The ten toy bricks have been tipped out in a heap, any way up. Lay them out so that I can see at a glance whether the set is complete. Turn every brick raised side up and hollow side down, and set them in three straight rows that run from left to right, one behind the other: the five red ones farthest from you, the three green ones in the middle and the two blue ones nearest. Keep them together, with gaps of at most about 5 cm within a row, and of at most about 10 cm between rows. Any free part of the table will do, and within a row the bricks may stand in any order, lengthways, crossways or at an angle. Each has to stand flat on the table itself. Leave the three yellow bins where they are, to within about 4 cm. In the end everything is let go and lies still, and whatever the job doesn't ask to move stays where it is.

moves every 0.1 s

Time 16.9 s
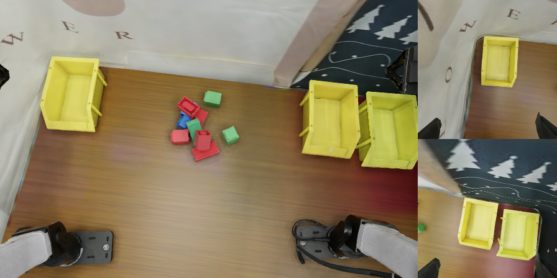C574 R585608309498588548600499506092 L410606304496589546600503502092

R493503498500500499462
R486505496501501499462
R477509495502502500482
R473509495503503500500
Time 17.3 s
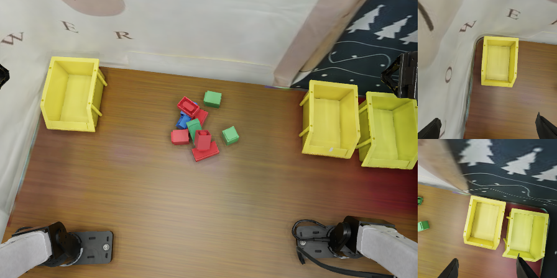C574 R579611308496588547600500509054 L410606304496589546600503502092

R471512495503504501500
R471514496502505501500
R471515496502506502500
R471515497503506503500
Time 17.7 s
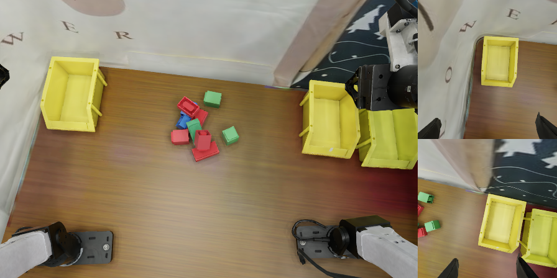C574 R566617306493588548599502511054 L410606304496589546600503502092

R471515497503506504500
R471515497503506504500
R471516498503506504500
R471516498504506505500
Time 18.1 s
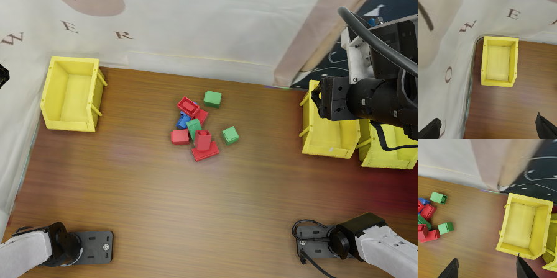C574 R555623305490587549599506511054 L410606304496589546600503502092

R471516498503506505500
R471516498503506505500
R470517499503506505500
R470519499503506505500
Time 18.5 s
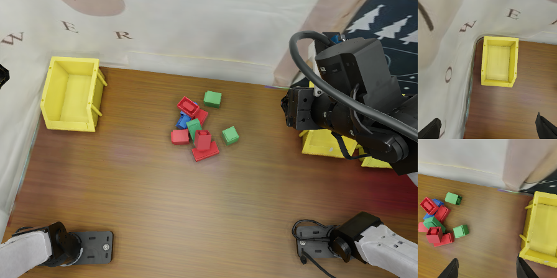C574 R541630303484585551599512511054 L410606304496589546600503502092

R470521499502505504500
R470522499501505504500
R470523500501505503500
R470522500502505504500
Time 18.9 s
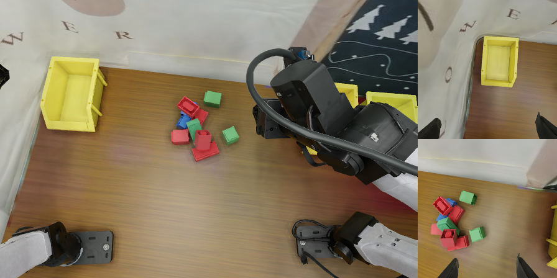C574 R529638302479583552598518511054 L410606304496589546600503502092

R470524500502505503500
R470525499502505503500
R471526500502505502500
R472526500502505502500
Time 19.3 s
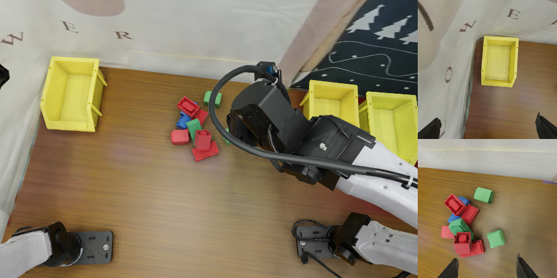C574 R517646301475581552597523511054 L410606304496589546600503502092

R475524500502504501500
R477522500502504501500
R480518501502504502500
R482516501502504502500
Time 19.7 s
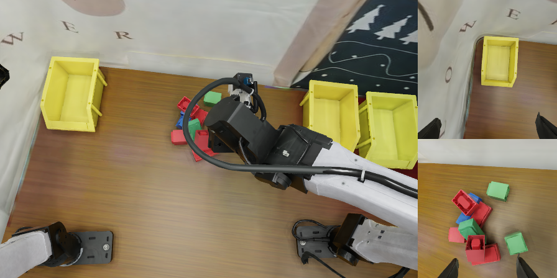C574 R509653300473581553596525510054 L410606304496589546600503502092

R485513502502503501500
R487511502503502501500
R490510502503502501500
R494510501502502501500
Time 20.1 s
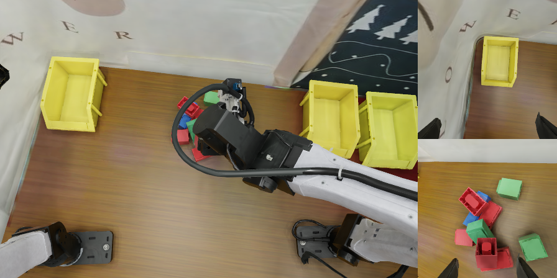C574 R503657300471579554595529510054 L410606304496589546600503502092

R497511501
R499511501
R499509501
R499509501
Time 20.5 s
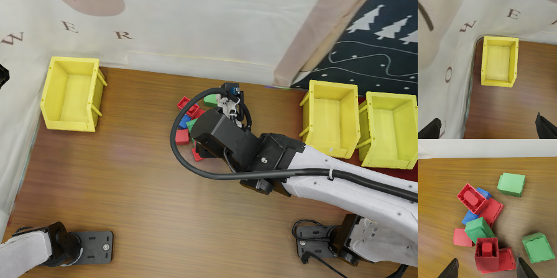C574 R502660299470579553595529509054 L410606304496589546600503502092

R499508501502501499500
R500507501502501498500
R501505501502502498500
R500502502503502499500
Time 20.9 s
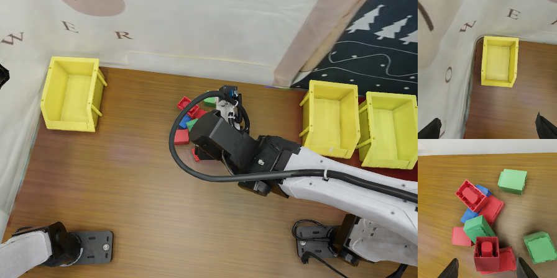C574 R502661298470579553595529509054 L410606304496589546600503502092

R501502503503502499500
R502501504503502499500
R501504503
R500505502
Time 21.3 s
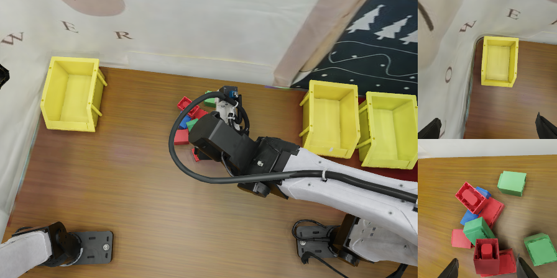C574 R502662299471579555595529509054 L410606304496589546600503502092

R500505501
R500503501
hold
hold
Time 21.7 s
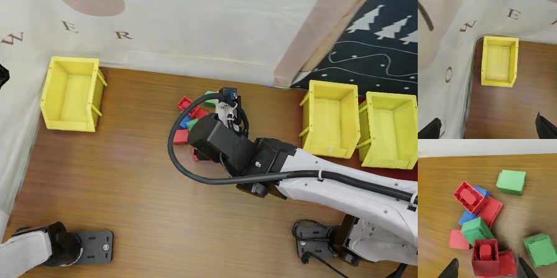C574 R502663299472579555595528508054 L410606304496589546600503502092

hold
R497505501501499499500 L509501496500500499462
R495510500502499499500 L517501492500500498462
R494517499 L528503489500499494482
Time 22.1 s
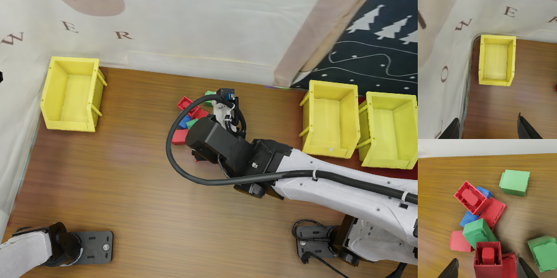C574 R500665299471578556595529509054 L413607303498589545600502500054

R495520499 L535502487502498491500
R497518500 L538504486501497487500
R497515500 L539506487501496485500
R498510500 L540507488501495481500
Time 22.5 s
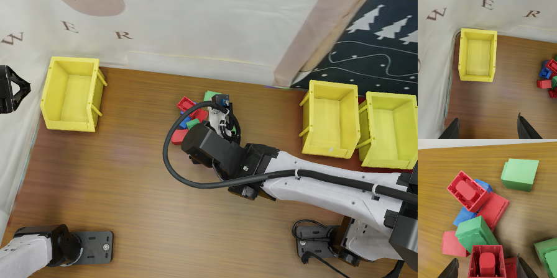C574 R499670299472578556596528510054 L422608300505589545600494500054

R499506500 L542508488500494478500
R500503500500500500492 L543507487499494475500
R499501500500500500492 L544507487498494473500
R500502500500500500460 L544508487498494472500
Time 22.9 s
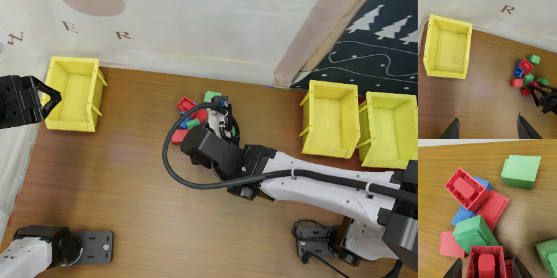C574 R498672299472578556596528510039 L436612296523585546595471505054

R499502500500500500460 L545508486498495472500
R498497501500500501470 L545508485497495472500
R496493502500500503470 L545508484496495472500
R495478504500500505470 L543509485495495471500
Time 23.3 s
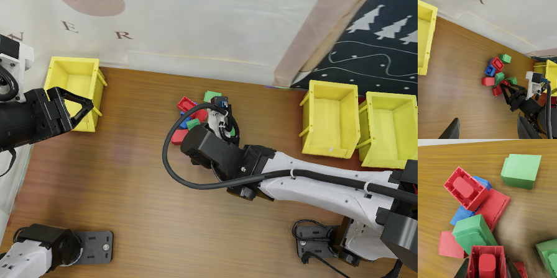C574 R498672299472578556596528510031 L447615294540577549586450508054

R495465505500500507490 L542510485494495471500
R496456504496501508490 L539510486493496473500
R494449506494503511490 L536510486492496475500
R491452508488507514490 L530510490492495479500
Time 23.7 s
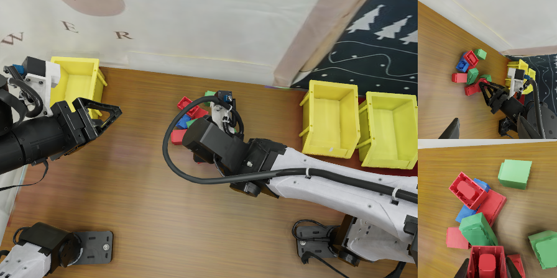C574 R500665298473581551596528506031 L460619291559563550568428511054

R489458506483509514490 L526510493493494483500
R485461504479511515490 L523509496494496486500
R480462503478511516490 L520509498494496489500
R478467502477512516490 L515510501495497493500
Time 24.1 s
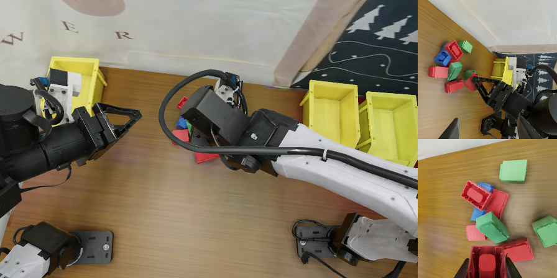C574 R499656299471587540593535491031 L468622290567556549557419514054

R478471501476512515490 L511511503496497495500
R478472500475512514490 L508512506497498498500
R478471501475512514490 L507513505498498499500
R477471501475512515490 L506512505
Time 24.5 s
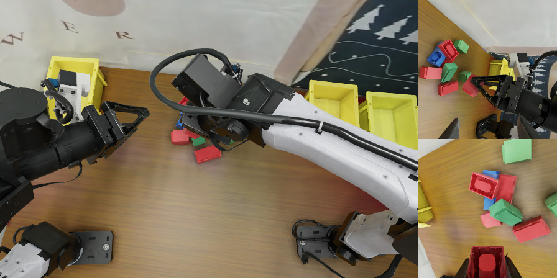C574 R493649299467592519586538466031 L471624292568554550553417517054

R478472500476512515490 L505513504
R479472499475512515490 L503509503
R480472499475512514490 L503505500
R481472500475512514490 L502503499
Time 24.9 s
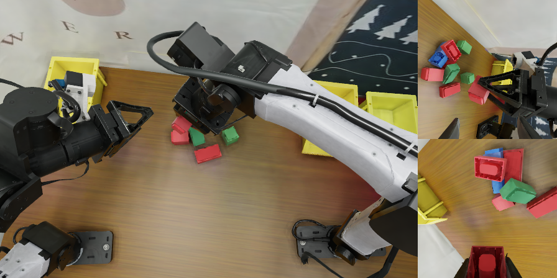C574 R489643300460592502577535446031 L472627293567555550554418518054

R482474499477511514490 L502503499
R486478499482508512490 L502502500
R487480498482508511490 L502502499
R488481498482508510490 L501502499
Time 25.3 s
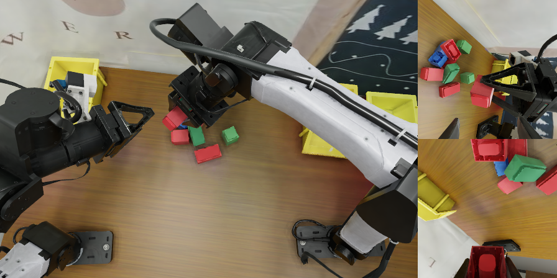C574 R485639300452587491568530433031 L472627293567555550554418518054

R490483499483508509490
R491484499482509509490
R490485499479510509490
R490486499480509509490 L502501501
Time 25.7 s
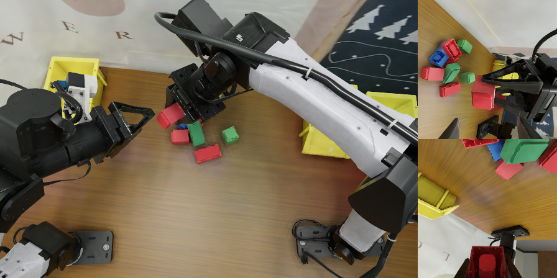C574 R483638300446582481559521422031 L472627293567555550554418518054

R490487498483508508490 L503502502
R492487498488505506490 L502503502
R494486500493503506490 L501503501
R495487502496501505490
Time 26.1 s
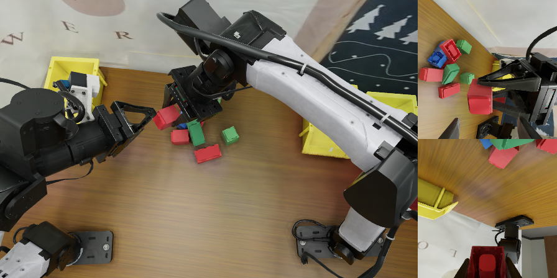C574 R482638299443579476555514417031 L473628293567555550554417518054

R497488502497501505490
R497488503498500504490
R498488503498500504490
R498490502499500503490
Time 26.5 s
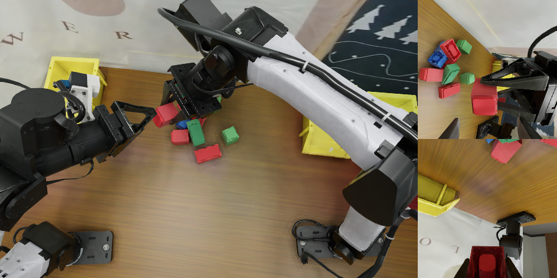C574 R481636300441577475554514417031 L473628294567555550554418518054

R499495500
R500498499
hold
hold
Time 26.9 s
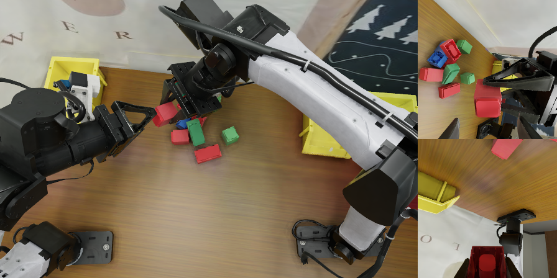C574 R481635300440576474554514417031 L473628294567555550554418518054

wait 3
L504503502
L507506504499499500500
L510510506
L510512508
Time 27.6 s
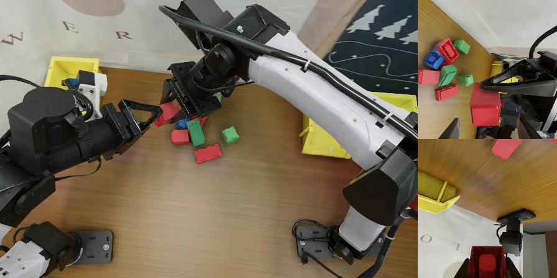C574 R481635300440576474554514417031 L476629295568554550553417518054

L509511508
L507511506
L504507504
L502505503
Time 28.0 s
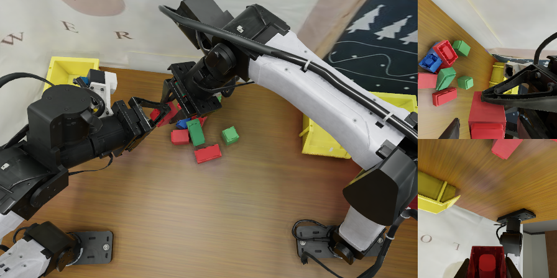C574 R481635300440576474554514417031 L479632297567555550553418519054

L501503502499499500491
L501503501499500500492
L501502500499500500460
L501502500500500500460
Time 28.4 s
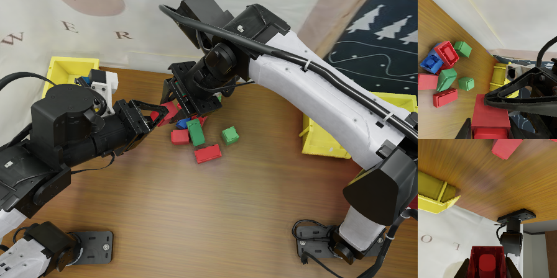C574 R481635300440576474554514417031 L479633298567556550554418520031

L501500500500500500469
L501500500500500500469
R499500500500500500515 L501500500500500500469
R500500500500500500515
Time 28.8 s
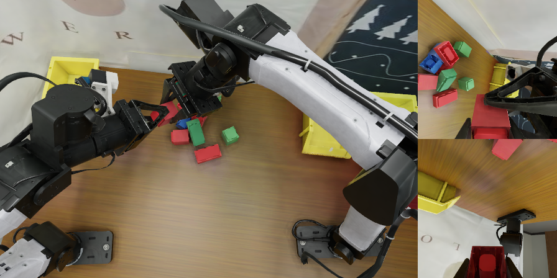C574 R481635300440576474554514417038 L479633298567555550554418520031

R500497500501500501513 L500497499501501499490
R500494499502499502500 L499495499
R506484501503499502500 L493498497502501498490
R511475502504499503500 L488501495504502497490
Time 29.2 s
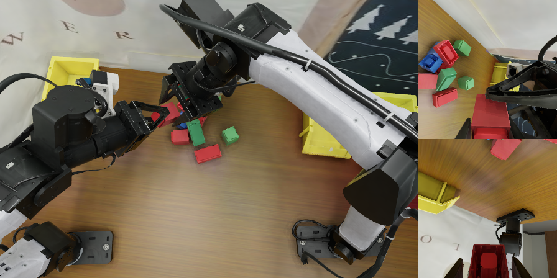C574 R482634300441577474554513417045 L479634297567555550553417519031

R522472507506500501500 L484512489501504501490
R530473511508500499500 L483520485498505506490
R536485508509501497500 L491522482496508514490
R537497506509501495500 L498519482495509519490
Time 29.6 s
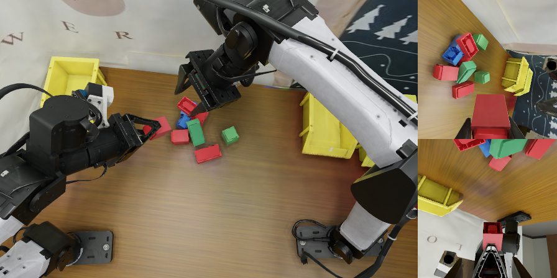C574 R491630303443579478552514416045 L474642291564564542561424523031

R538513499508501491508 L504514482496510521490
R538526496506502486508 L508507483498510520490
R536532496506503483500 L508506483498509519490
R534532498508504483500 L508508483497507520490
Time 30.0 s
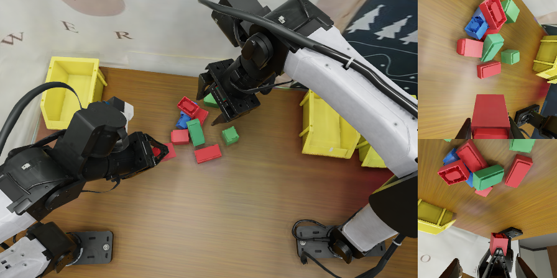C574 R501638302454587482552509415053 L477649282551582526580443521031

R533533498509505482500 L509509483497507520490
R533533496508506481500 L510509484497507520490
R530535496507507480500 L509509487496506519490
R527535496506507480500 L509510489495506519490
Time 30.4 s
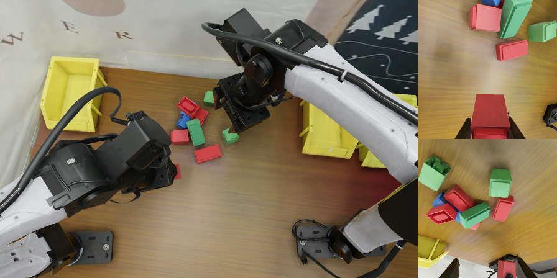C574 R510650302471595488549504413053 L480655273532594513593467514031

R522534495505506481500 L508510491495507519490
R519533495504505483500 L508511492495508519490
R514529498503505487500 L505513494495508519490
R510526499502504490500 L503514496495508518490
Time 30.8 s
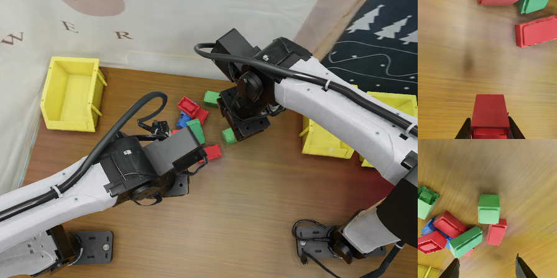C574 R514658301484598493545501411053 L482662269509600501599491507031

R508520498501503492500 L502508500498506512490
R505518497500502495500 L502507503500504507490
R502516498500502497500 L501506504501502504490
R501515498 L500506504500502503490
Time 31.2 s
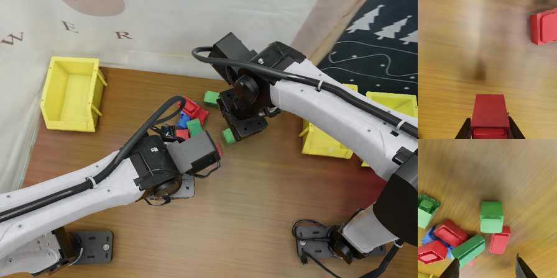C574 R514661302486599495544502410053 L482666268500600498600500504031

R502518496498501497500 L501506504
R503519496499501497500 L502506505
R503518495499500497500 L501506504
R504517495498500497500 L499507503
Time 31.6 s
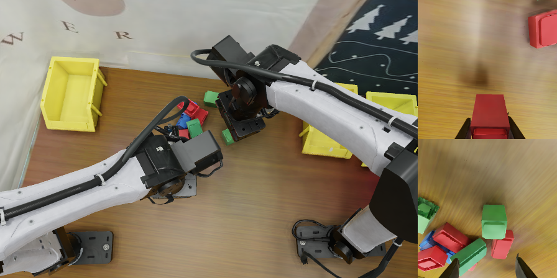C574 R513664303485599495543502410053 L484668268500600498600500504031

R503517495498500497500 L498509503
R504516495499500497500 L496509502
R504514494499500497500 L495506501
R504511494499500497500 L495503501
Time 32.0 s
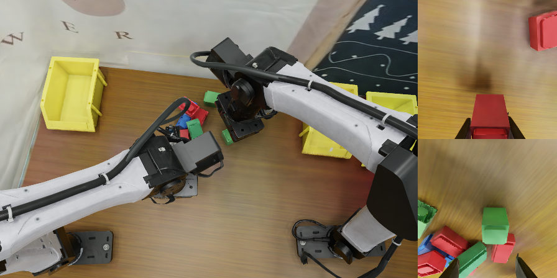C574 R513666303486599495543501410053 L484669269500600498600500504031

R504510494 L496503502
R504510494 L496502502
R504512494 L496505501
R503511496 L496507501
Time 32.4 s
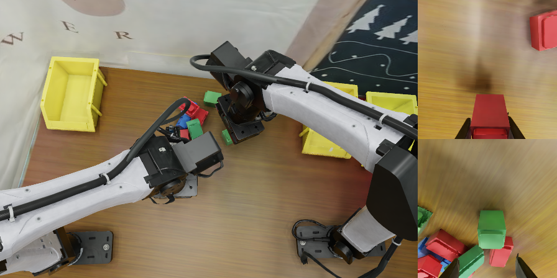C574 R514667302487599494543500410053 L484670269500600498600500503031

R502508498 L497505501
R502505498 L498503502
R502504498 L498501502
R501503498 L498501502
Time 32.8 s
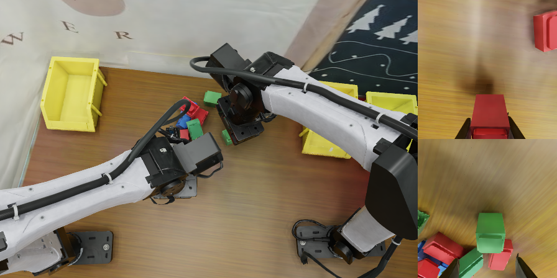C574 R514668302487599494543500410053 L483671268499600498600501503031

R501503499 L498501502
R501503499 L498501502
R501502499
R501502499
hold
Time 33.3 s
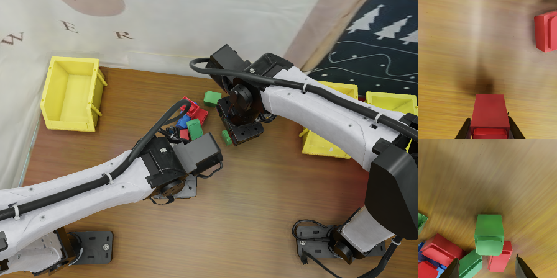C574 R514669302488599494543500410053 L483671269499600498600501502031

hold
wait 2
R500505499 L499504501501497500490
R499511498499501500500 L499508502501495500490
R500517498 L497509502501494501490
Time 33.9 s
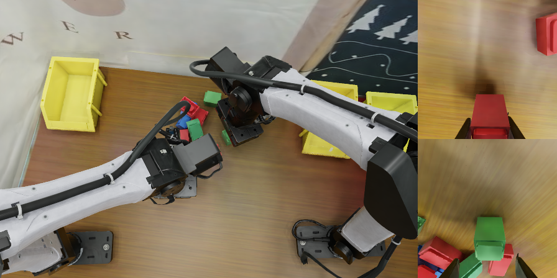C574 R514671302488599494543500410053 L483672269499600499600501502031

R501519498 L497509502501494501490
R501517498 L498506502501496501490
R501515499 L498503501501498501490
R500510499499500500493 L499502501501499500515
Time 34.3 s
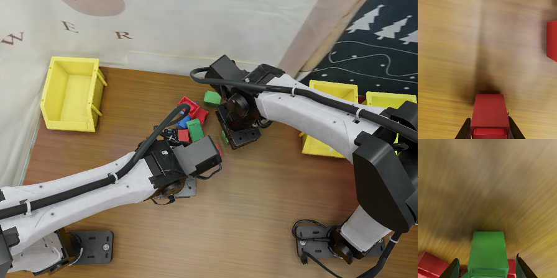C574 R514677302488599494543499409051 L482675269498600500600502505031

R500506499499500500493 L500501501500499500515
R500502500500500501460 L502497502501499499513
R500501500500500501460 L504493503501499498500
R498496501500500501469 L507479504502499496500
